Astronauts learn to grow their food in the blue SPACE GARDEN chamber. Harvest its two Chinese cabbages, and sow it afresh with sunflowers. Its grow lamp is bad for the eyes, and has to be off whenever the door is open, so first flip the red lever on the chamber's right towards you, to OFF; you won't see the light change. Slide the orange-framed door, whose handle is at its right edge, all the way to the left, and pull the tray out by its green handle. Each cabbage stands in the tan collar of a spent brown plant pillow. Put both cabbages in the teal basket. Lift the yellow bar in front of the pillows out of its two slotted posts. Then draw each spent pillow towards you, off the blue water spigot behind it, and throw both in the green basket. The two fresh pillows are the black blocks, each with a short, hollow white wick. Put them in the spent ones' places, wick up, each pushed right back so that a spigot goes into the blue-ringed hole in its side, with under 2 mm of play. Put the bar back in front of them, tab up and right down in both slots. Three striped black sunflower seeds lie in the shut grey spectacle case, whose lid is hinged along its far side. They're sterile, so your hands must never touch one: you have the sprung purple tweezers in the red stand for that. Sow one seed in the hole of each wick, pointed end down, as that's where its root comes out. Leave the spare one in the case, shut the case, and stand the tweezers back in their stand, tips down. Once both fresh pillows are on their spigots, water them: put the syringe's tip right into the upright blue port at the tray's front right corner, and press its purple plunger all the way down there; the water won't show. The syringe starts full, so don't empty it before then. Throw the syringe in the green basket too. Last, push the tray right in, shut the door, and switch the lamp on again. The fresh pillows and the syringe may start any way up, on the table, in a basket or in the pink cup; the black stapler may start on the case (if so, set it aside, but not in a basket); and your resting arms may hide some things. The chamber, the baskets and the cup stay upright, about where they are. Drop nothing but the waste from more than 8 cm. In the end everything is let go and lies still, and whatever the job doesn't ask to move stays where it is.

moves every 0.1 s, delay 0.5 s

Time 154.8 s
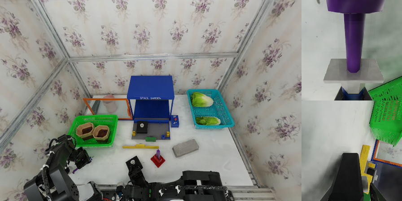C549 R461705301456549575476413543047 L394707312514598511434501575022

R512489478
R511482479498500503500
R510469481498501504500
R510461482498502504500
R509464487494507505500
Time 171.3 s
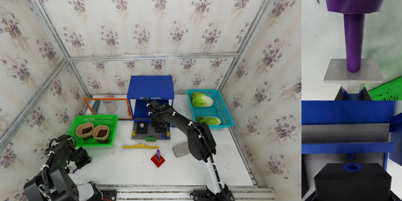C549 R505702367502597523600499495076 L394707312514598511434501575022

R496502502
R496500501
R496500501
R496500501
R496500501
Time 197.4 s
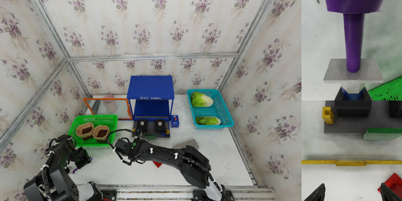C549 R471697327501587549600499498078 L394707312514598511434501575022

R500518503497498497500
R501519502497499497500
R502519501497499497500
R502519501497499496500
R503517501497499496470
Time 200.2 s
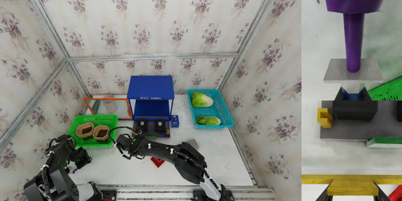C549 R470701332503588547600497499056 L394707312514598511434501575022

R500502500
R500502499
R500502500
R500502500
R500502500
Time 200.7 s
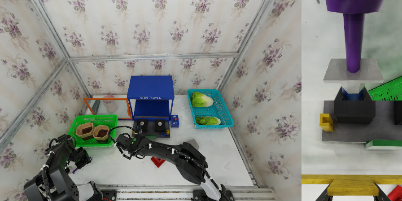C549 R470700333503588548600498499055 L394707312514598511434501575022

R500502499
R500502500
hold
R500502500
R500502499
R500502500
R505494507
R510485514
R518474525
R524462534
R525459537
R524461535500499503490
R519472526499498502490
R518484523498497501490
R516492522497497501490
R515494521498497502490
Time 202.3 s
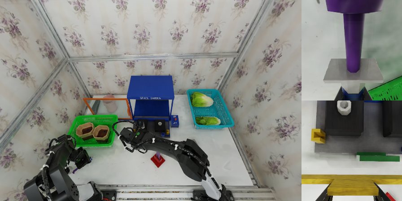C549 R476695341505587549600495498055 L394707312514598511434501575022

R512493519499498503490
R505498512499498504490
R500503506499497504490
R498506503499498504490
R498507502500498504490
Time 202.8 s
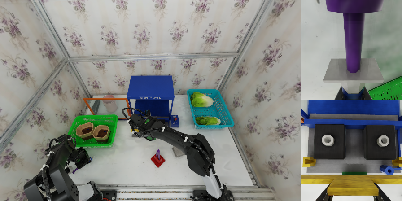C549 R486688353506587549600495497055 L394707312514598511434501575022

R498505504500499505490
R499505504500499505490
R498503505500500505490
R498502505500500505490
R497500503500500505490
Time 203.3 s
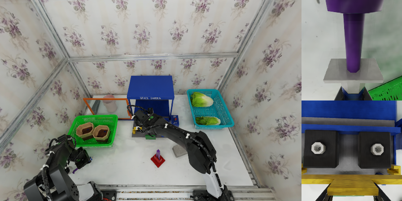C549 R489690357506588548600494498055 L394707312514598511434501575022

R497500502500499504490
R498499501500499503490
R498498501500499504490
R498498501499500504490
R498498500499500504490
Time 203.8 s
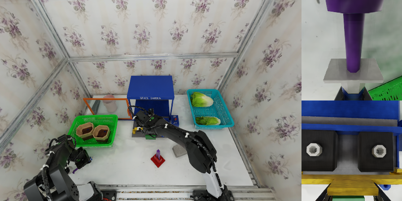C549 R490693358505588548600495498055 L394707312514598511434501575022

R498496501500500503490
R498495500
R499496500
hold
hold
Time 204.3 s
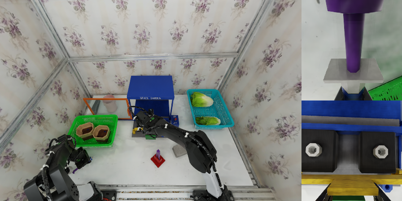C549 R490694358504588548600496499055 L394707312514598511434501575022

R501502500
hold
hold
hold
hold
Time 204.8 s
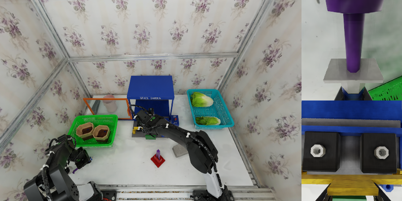C549 R489693358502588548600498499055 L394707312514598511434501575022

R497506499502501500490
R493510497504502500490
R493508497504502500490
R494503500504502500490
R495500501503502500490
R497500502502502499490
R498501501
R498501501
R498505501
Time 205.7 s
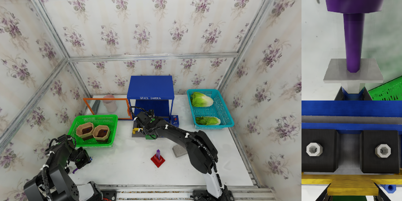C549 R489695358502587549600498498055 L394707312514598511434501575022

R497509501
R498514501
R498519501
R500524500
R501527499
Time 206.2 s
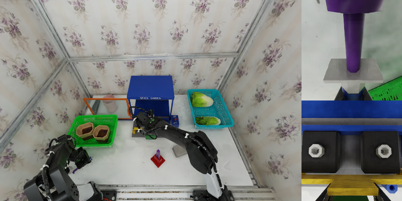C549 R489695358503586550600499497055 L394707312514598511434501575022

R501527498
R500525499
R500528499
R500530498497500500490
R500532499496500500490
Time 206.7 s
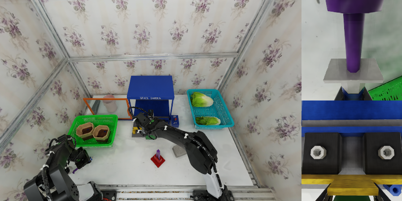C549 R488696359502585552600500496055 L394707312514598511434501575022

R500532498495499500490
R501529497495499499490
R501524498496499499490
R501518499496500499490
R501515498496500500490
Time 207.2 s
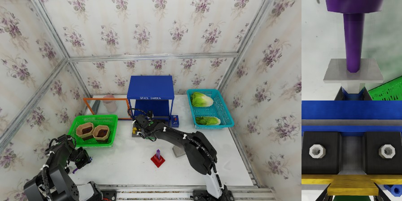C549 R487697358503584555600499497055 L394707312514598511434501575022

R502515498496500500490
R502513498496500500490
R501509498
R501506498
R501503498
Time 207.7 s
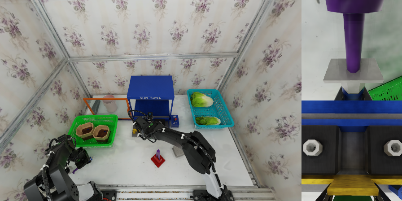C549 R487701358503584554600499497055 L394707312514598511434501575022

R501503498
R501503498
R501503498
R501502498
R501503498
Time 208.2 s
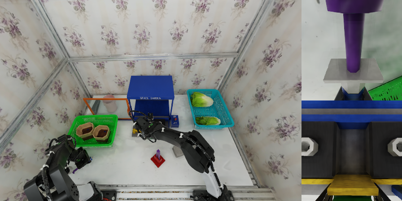C549 R487704358503585552600499497055 L394707312514598511434501575022

R501502498
R501502498
R502502498
R502502498
R501502498
R501502498
R501502499
R501502499
R501502499
R501502499
R501502499500500499521 L510493504501503505490
R501502499500500499521 L519486507502507509490
R501484500501499499514 L530477511504511514490
R499462503503499500500 L533473510503511517490
R508448504504493503500 L530475508501511517490
R517439505505487506500 L524476508500510518490
R517446506506487506500 L509482506501504514490
R520449509508483509500 L507483506502506514490
R517458508509478512500 L507483506502510515490
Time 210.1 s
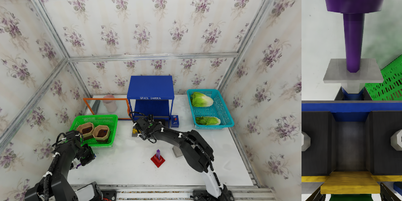C549 R488706356504588548600498496075 L402702316507599516445491583022

R521465505508474513460 L514479510502515517490
R520459510510472516460 L516478512503517517490
R514453514513470519460 L515479512502517518490
R512453512514469520464 L515481511501517519490
R512455509514468519474 L516481513501517520490
